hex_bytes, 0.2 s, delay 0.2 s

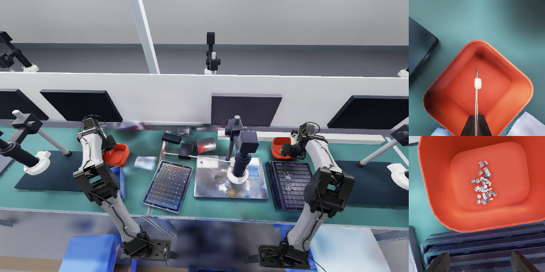R 458 787 487, 3 95 32, 98 4 -20, 61. L -545 756 517, -23 91 34, 82 -1 57, 4. Camera 890, -1 78 62, 100 1 0

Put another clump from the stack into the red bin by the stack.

5B08F776C732711AC654B7FC7F67F680E7FC7F9FFF
